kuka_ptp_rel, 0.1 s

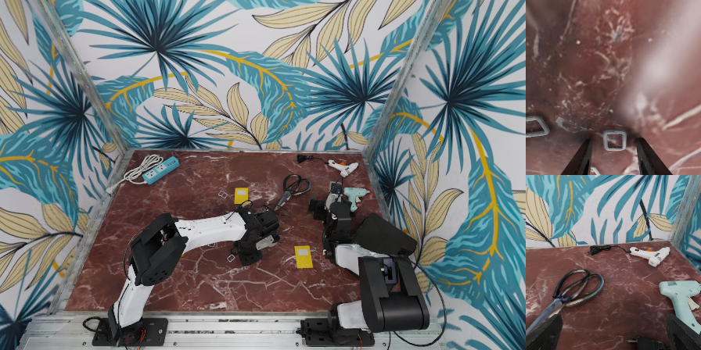R joints 3 81 24 41 8 3, 395 -306 133, 96 -8 -28, -9 -100 -2, 92. L joints -56 122 90 -59 -1 8, 220 -26 14, -1 2 -100, -90 -43 0, 39. Camera -116 -59 882, 63 -2 -77, 0 -100 2

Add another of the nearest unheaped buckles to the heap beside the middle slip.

L: PTP_REL {A1 0.05, A2 -1.40, A3 -0.12, A4 -0.06, A5 0.08, A6 0.06}
L: GRIP(39.9)
